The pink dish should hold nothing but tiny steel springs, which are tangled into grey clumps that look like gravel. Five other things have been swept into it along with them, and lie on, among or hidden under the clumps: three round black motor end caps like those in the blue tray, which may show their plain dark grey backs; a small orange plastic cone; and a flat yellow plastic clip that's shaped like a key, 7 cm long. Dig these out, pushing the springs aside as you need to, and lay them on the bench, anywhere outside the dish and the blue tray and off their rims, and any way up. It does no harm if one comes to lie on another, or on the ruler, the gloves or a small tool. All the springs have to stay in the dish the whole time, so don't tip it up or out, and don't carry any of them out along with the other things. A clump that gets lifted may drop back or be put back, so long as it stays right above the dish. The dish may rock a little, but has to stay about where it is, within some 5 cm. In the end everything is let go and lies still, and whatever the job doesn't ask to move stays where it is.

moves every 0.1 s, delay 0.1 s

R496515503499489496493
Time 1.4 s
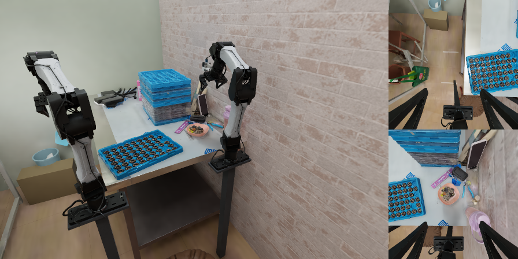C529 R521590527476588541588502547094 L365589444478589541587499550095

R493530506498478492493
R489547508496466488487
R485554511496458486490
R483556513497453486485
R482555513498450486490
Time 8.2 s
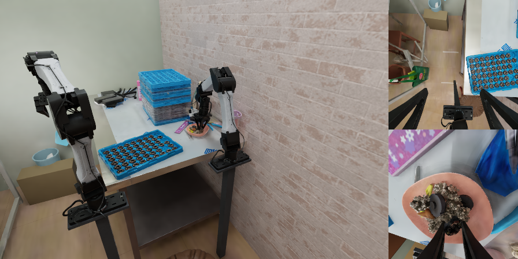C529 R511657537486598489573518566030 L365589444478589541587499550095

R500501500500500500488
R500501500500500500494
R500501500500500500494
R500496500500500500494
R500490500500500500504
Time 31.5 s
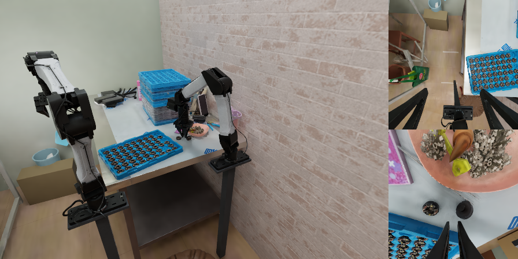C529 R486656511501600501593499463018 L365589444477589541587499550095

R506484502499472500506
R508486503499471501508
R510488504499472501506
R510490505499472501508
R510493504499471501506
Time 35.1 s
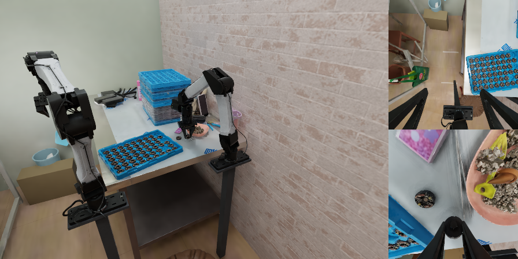C529 R491658512502600499596498529030 L365589444477589541587499550095

R496488500
R496489501
R497491501
R499495500
hold
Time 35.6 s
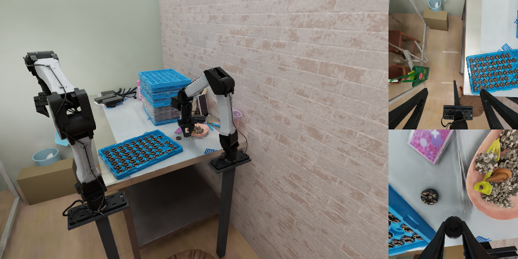C529 R490655512501600500596499528030 L365589444477589541587499550095

hold
hold
hold
R495502498511500504500
R491503496521500507500
R489506495530500509500
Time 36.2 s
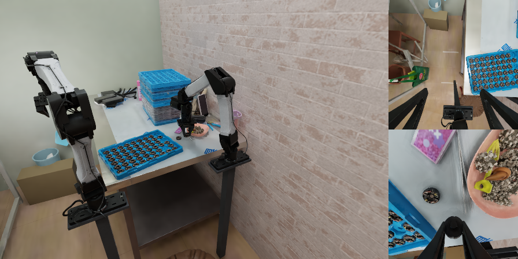C529 R490655510499600504596499529030 L365589444477589541587499550095

R487507503536502511500
R487510513539504513500
R489512518540505514500
R490510521532506512500
R489506522524506510500
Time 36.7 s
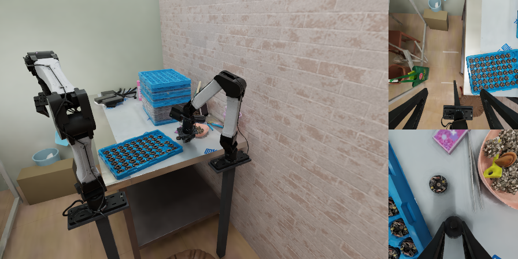C529 R489661504490592539594496533030 L365589444477589541587499550095

R490501521515505508500
R495502515510504504500
R499503510506503502514
R502505507504502500514
R504507505503502499510
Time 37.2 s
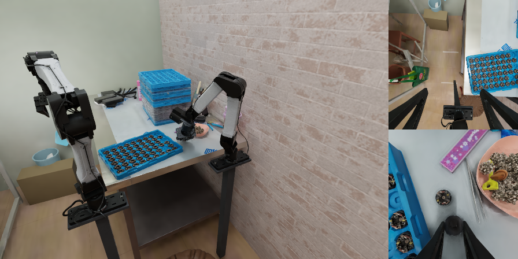C529 R485660509483584552595501530038 L365589444477589541587499550095

R505507504503502499500
R505506503502502498500
R502503503
R500500502
hold
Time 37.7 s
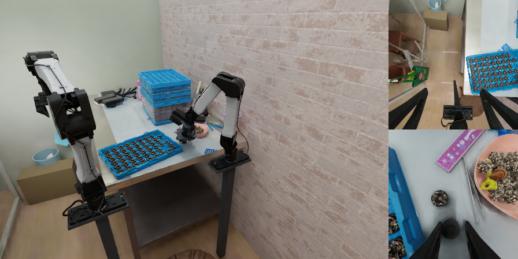C529 R486662510485583554596498528043 L365589444477589541587499550095

hold
hold
hold
R500485500
R500471500
R503461507493510501500
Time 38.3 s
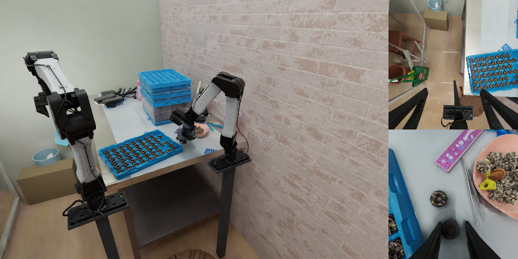C529 R487661510486583554596498528043 L365589444477589541587499550095

R505456515486520501500
R515471523478529499495
R526490524471533497495
R533509520466534494490
R532512517464534495492
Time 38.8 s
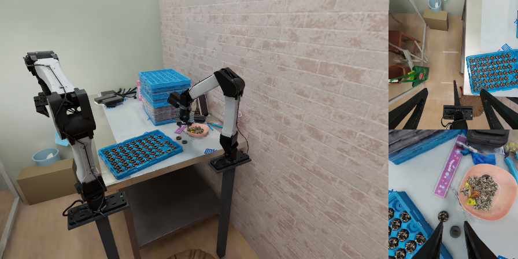C529 R487646523497589545600505497037 L365589444477589541587499550095

R527508516464534498490
R525503516465535500494
R522502509469531500500
R519502502472526499500
R513501489478516499500
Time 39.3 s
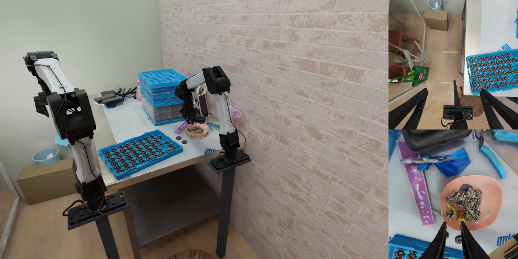C529 R496649540509599510588497453027 L365589444477589541587499550095

R507499483484508499500
R505498480489503499500
R503498484491502500500
R501498488493501500500
R501498490494501500500
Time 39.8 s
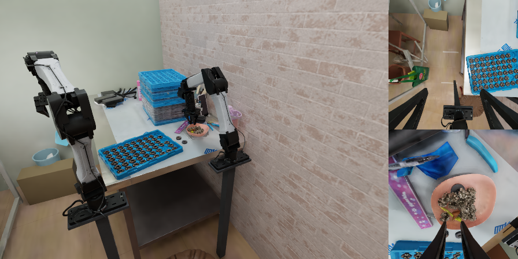C529 R498650538511599498583490445027 L365589444477589541587499550095

R501498492495501500500
R501500495497500500500
R501501497
hold
hold
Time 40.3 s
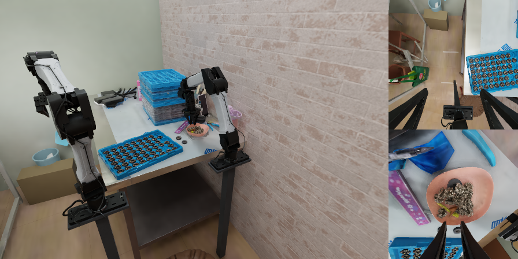C529 R498649536510599493583488445027 L365589444477589541587499550095

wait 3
R501509500
R502518499
R503526498
R503530499
R501525502
R500520504
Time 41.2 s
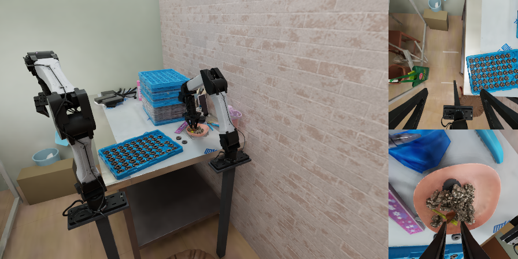C529 R499655534511599491583486445027 L365589444477589541587499550095

R499513504
R500510503
R500508503
R500507503
R500507503
R500507503
R500507503501500501495
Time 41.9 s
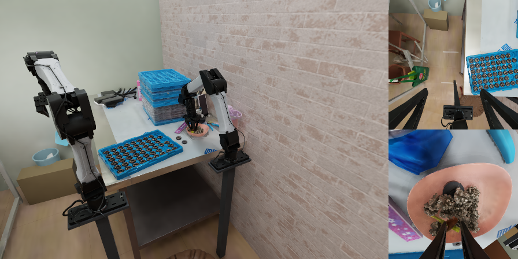C529 R499658534511599492583486445027 L365589444477589541587499550095

R500507502501500501495
R500506502501500500490
R501505501500500500490
R501504500500500500490
R501504500500500500491
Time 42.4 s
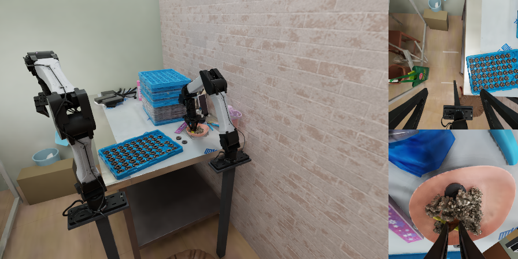C529 R499659535510599493583488445019 L365589444477589541587499550095

R501504499500500500495
R500504499500500500495
R500497499500500500495
R500491499499500500505
R501478500
R502466500
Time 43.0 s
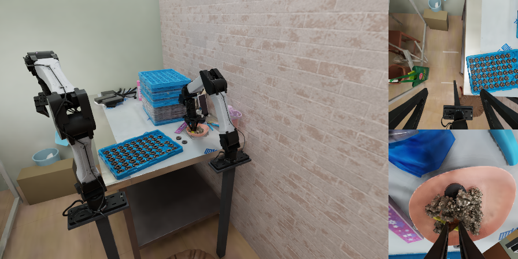C529 R499659535510599493583488445019 L365589444477589541587499550095

R505460502
R508459502
R508467498
R506473496
R503477495
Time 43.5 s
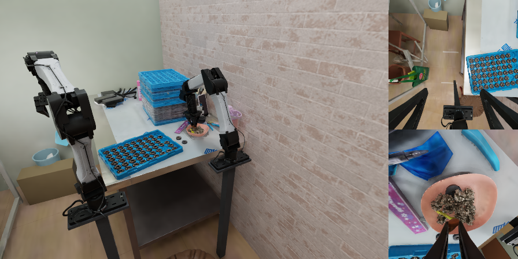C529 R500653537511599492582487445019 L365589444477589541587499550095

R502478497
R501478499
R501478499
R500480499
R500486499
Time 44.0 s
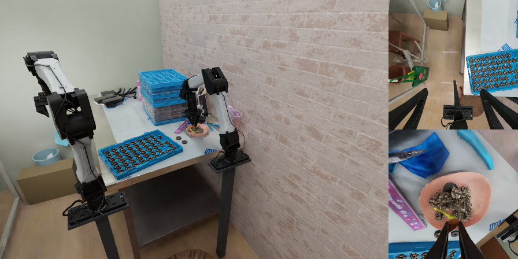C529 R501650536511599492583486446019 L365589444477589541587499550095

R501494499
hold
R500502500
R500502501
R499502501
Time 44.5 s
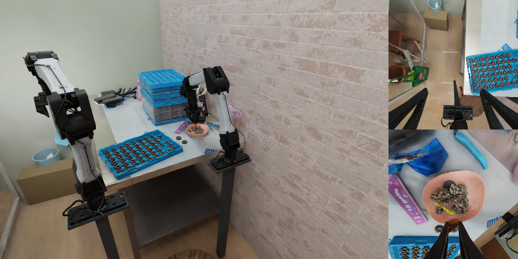C529 R501647536510599493583488445019 L365589444477589541587499550095

R499502501
R499502501
R499502501
R499502501
R500503501
R500503500
R509503489501494501500
R518504476501488502500
R531503460502480504500
R536497454505475508500
R535502456507471510500
R533512458507469511500
